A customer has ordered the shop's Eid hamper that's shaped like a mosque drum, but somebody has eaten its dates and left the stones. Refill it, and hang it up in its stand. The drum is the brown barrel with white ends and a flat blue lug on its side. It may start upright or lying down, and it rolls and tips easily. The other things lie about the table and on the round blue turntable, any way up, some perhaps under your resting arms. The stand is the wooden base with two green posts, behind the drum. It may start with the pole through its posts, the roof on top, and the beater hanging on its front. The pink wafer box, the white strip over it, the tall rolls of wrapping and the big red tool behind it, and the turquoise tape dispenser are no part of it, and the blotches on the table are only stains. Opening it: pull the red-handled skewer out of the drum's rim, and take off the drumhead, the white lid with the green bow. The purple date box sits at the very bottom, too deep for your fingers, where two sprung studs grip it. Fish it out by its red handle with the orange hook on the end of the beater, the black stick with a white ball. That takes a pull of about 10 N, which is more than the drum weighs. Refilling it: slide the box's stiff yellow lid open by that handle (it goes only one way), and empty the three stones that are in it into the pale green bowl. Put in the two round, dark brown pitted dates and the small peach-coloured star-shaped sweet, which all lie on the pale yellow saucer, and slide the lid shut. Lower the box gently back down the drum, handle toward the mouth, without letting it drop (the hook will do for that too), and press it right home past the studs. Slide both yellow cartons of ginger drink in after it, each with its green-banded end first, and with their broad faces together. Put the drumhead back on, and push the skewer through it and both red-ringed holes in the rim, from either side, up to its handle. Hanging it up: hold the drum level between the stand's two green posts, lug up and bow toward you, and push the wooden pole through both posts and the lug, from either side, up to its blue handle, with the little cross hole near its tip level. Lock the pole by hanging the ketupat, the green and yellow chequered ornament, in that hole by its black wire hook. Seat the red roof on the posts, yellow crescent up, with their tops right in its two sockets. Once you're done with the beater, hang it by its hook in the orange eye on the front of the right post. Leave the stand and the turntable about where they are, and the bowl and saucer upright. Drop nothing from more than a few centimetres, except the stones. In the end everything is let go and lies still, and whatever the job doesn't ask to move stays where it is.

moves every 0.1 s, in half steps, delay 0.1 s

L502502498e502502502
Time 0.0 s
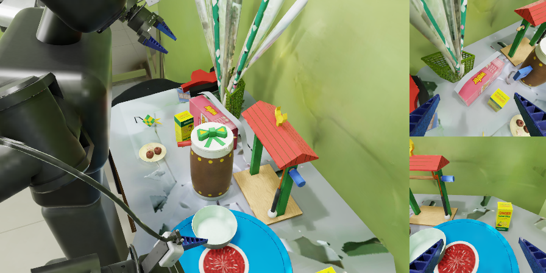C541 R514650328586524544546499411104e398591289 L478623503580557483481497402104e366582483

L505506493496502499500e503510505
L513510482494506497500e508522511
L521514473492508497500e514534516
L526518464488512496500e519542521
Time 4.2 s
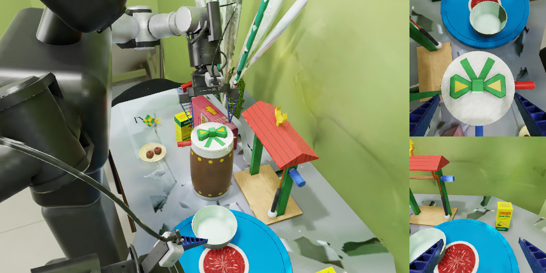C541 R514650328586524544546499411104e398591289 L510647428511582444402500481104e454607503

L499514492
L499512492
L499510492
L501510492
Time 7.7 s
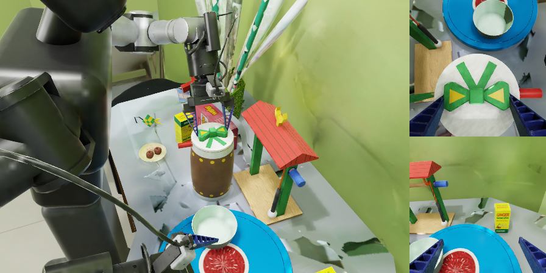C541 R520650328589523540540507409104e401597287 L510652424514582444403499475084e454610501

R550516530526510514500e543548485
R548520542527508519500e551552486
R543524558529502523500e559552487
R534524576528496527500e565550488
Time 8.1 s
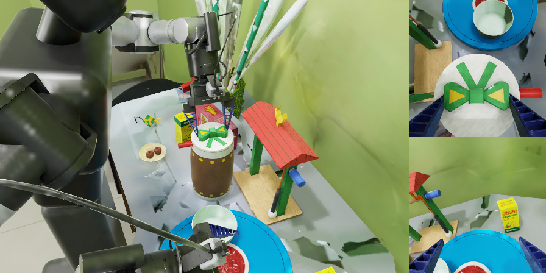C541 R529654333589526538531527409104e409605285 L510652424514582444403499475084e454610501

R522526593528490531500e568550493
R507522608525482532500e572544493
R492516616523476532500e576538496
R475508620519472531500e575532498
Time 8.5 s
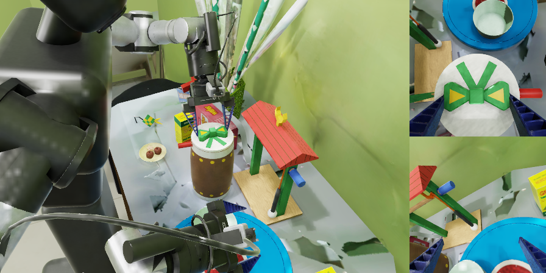C541 R533660354577538552527554421104e425616283 L510652424514582444403499475084e454610501

R461502617515468531500e573528499
R448494609514464529500e570522503
R442488596510464524500e566516504
R441486580507466521500e560512504
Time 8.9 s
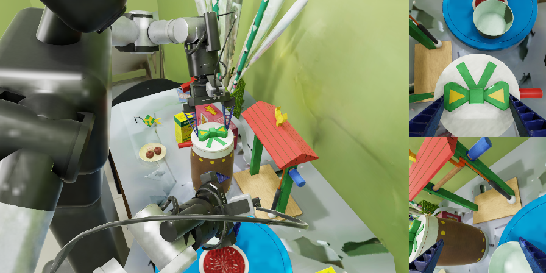C541 R525661376555545570529568433104e438621283 L510652424514582444403499475084e454610501

R441484566505468517500e552508504
R447486550504474513500e542504505
R460490532500480510500e532502503
R477494519501488506500e520502503
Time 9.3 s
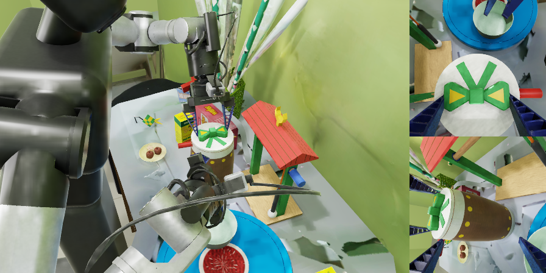C541 R512658390530548583533576444104e448623283 L510652424514582444403499475084e454610501

R493496507e508500501
hold
hold
hold
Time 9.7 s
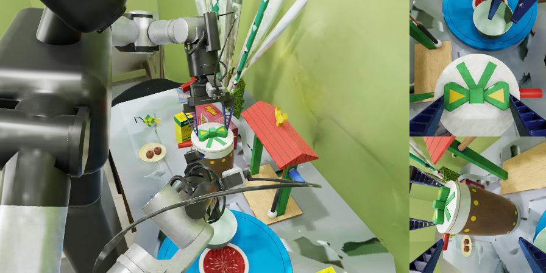C541 R509657392526548584534577446104e451624284 L510652424514582444403499475084e454610501

hold
R499506504499498504500e505506505
R494522513504494515500e511522520
R481534529510488528500e518540539
R468534546514482539500e528552555
R454516561521474544500e536554568
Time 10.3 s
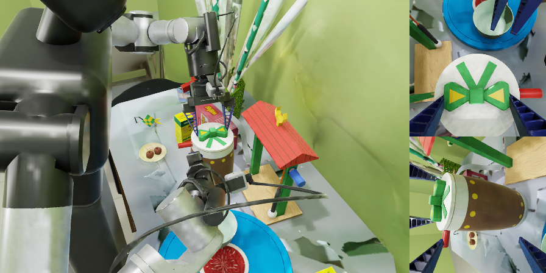C541 R506662396513547588526584452104e453629290 L510652424514582444403499475084e454610501

R444492570528470543500e539550575
R445474568531468535500e535540572
R453466553528472527500e531530560
R473476532518482517500e520516538
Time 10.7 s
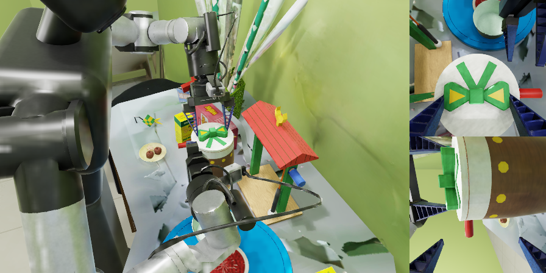C541 R495659410482527595509596474104e460638303 L510652424514582444403499475084e454610501

R490490513507494507500e508506515
hold
hold
hold
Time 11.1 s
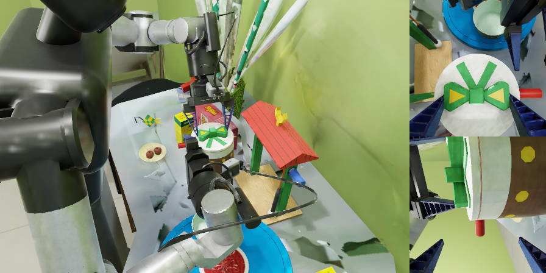C541 R492657413476521595505598480104e462640307 L510652424514582444403499475084e454610501

hold
R496502510500500500460
R493504519500500500460
R490504525500498500460
R492502523500498500469
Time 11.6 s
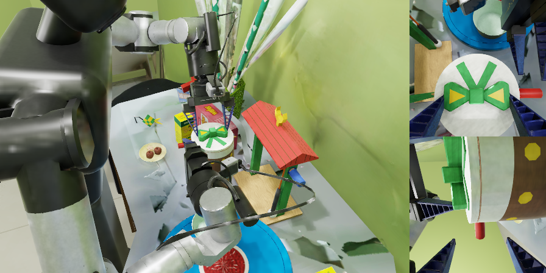C541 R491657415476521595505598480065e462640308 L510652424514582444403499475084e454610501

R495504521500500500482
R495506521500500500493
R495506521
R495506521
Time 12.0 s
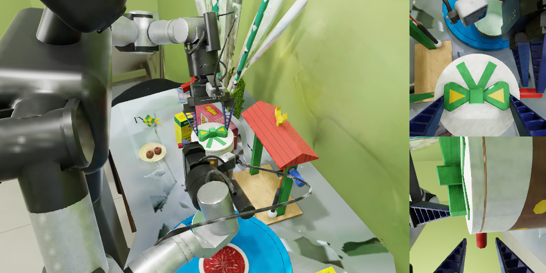C541 R490658419476521595505598480041e462641311 L510652424514582444403499475084e454610501

R496504514500500500460
R499502504500500500460
R502502500498500500474
R500500500498500500486
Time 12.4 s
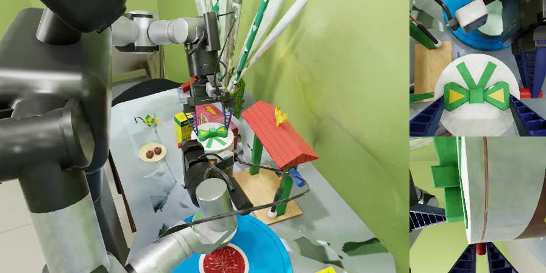C541 R489658422475521595505598480015e463642312 L510652424514582444403499475084e454610501

R500500500500500500486
R500500500500500500486
R488500496
R477500494
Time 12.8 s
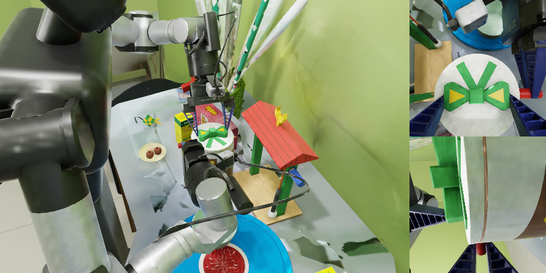C541 R489658421476521595505598479015e462642312 L510652424514582444403499475084e454610501

R471500493
R479500495
R479500495
R473500494
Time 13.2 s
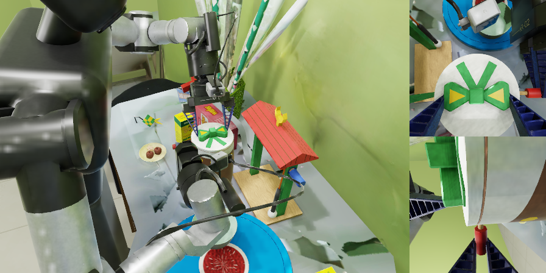C541 R486658420476521595505598479015e459642310 L510652424514582444403499475084e454610501

R469500493
R478500497
R479500495
R473500494
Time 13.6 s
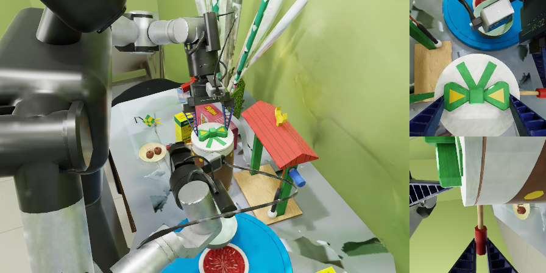C541 R481658419476521595505598479015e455642308 L510652424514582444403499475084e454610501

R469500493
R479500495
R479502495
R473502494
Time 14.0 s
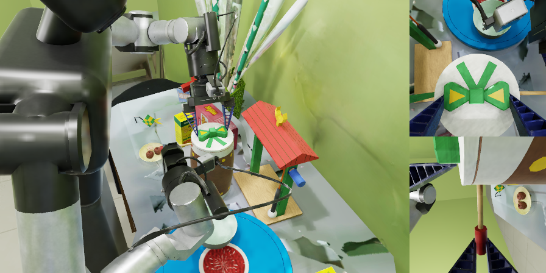C541 R477658418476521595505598479015e452641306 L510652424514582444403499475084e454610501

R467500493
R477500494
R477502494
R475502494
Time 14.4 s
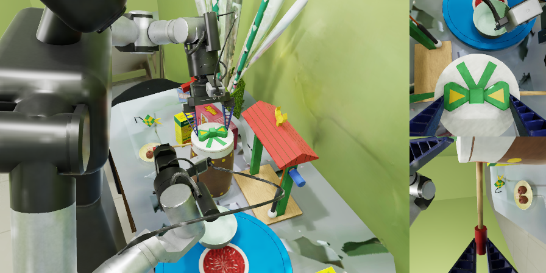C541 R472658417476521595505598479015e447640304 L510652424514582444403499475084e454610501

R471500493
R481500495
R481502495
R477502492
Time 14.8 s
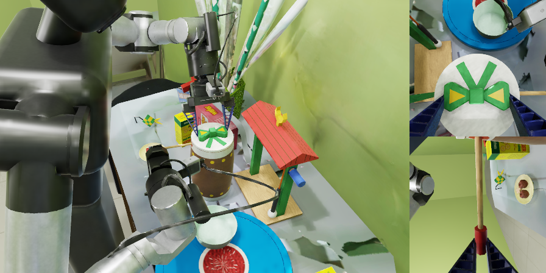C541 R467658416476521595505598479015e443639303 L510652424514582444403499475084e454610501

R471500491
R483500495
R481500495
R475502494
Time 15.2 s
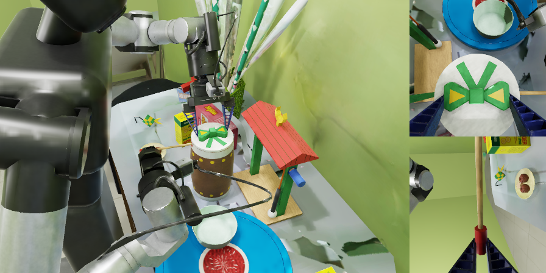C541 R463658415476521595505598479015e440638301 L510652424514582444403499475084e454610501

R471502493
R483500495
R483500495
R481502495
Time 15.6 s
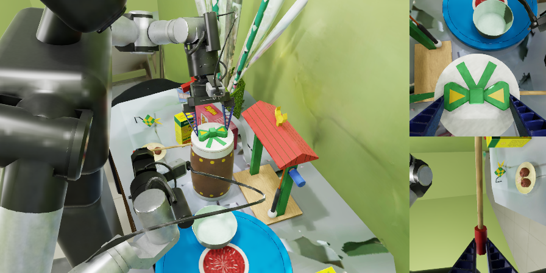C541 R458658414476521595505598479015e436637300 L510652424514582444403499475084e454610501

R479502495
R481500495
R485500496
R498474486
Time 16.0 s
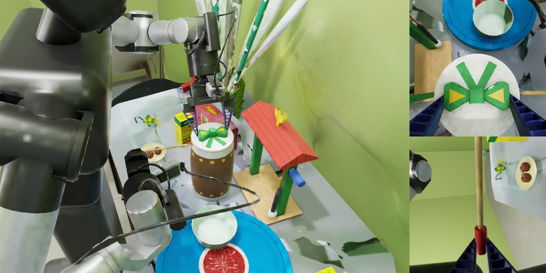C541 R454658413476521595505598479015e433635298 L510652424514582444403499475084e454610501

R510448473
R507462481
R501490494
hold
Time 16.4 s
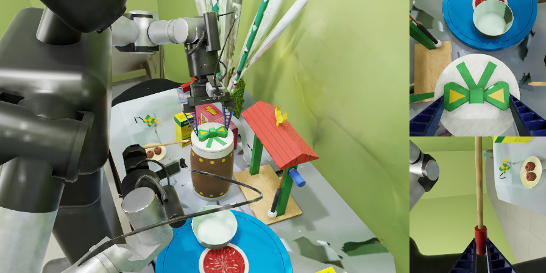C541 R455651409476521595505598480015e434633295 L510652424514582444403499475084e454610501

hold
R499524480489494494490e516494490
R511574421458480485490e554478464
R547620343421470473490e599452439
R610624279397476459490e622424430
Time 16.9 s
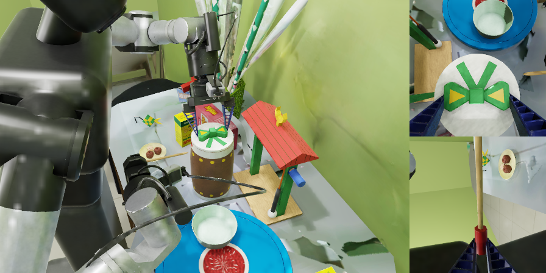C541 R455659402470535589510594467015e438631292 L510652424514582444403499475084e454610501

R665580251390492452490e617406438
R676520275404506452490e594406454
R628486356441508464490e557434475
R556486444478502484490e522472491
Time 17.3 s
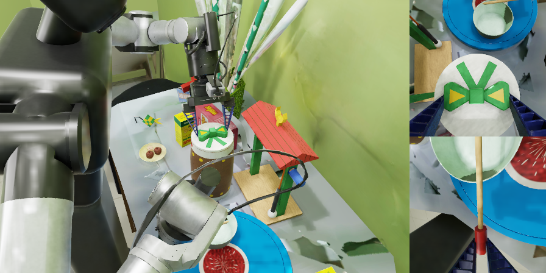C541 R486676351487594532534534413015e461613279 L510652424514582444403499475084e454610501

R512496490
hold
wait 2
R509518481490504498490e506498501
R527558435468514497490e522490501
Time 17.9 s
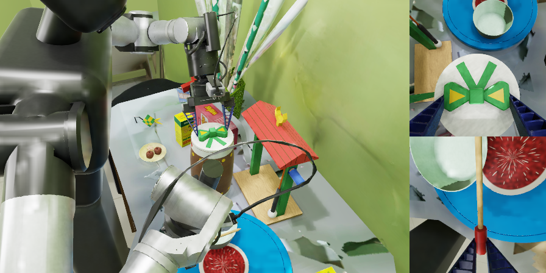C541 R490675347491596527535528411015e463610278 L510652424514582444403499475084e454610501

R535582396450520494490e532484503
R527564407459516493490e526486504
R509528459482506499490e512494502
R501506492
